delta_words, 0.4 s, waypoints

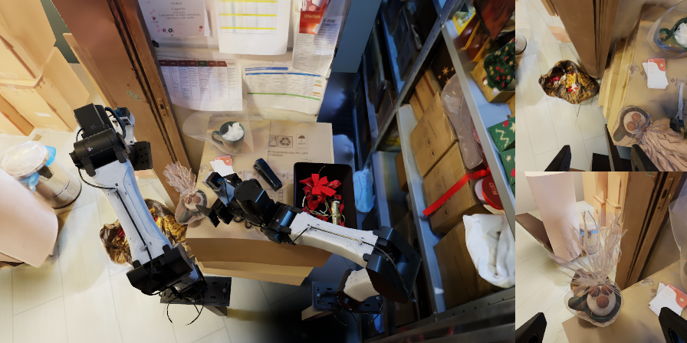R -128 751 352, -80 37 48, 51 0 86, 95. L -305 657 408, -7 87 49, 99 0 14, 51. Camera 979, 0 87 49, 100 -1 0

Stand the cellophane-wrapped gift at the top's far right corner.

R left 71 down 31 away 41 tipaway 0 L right 0 close 1
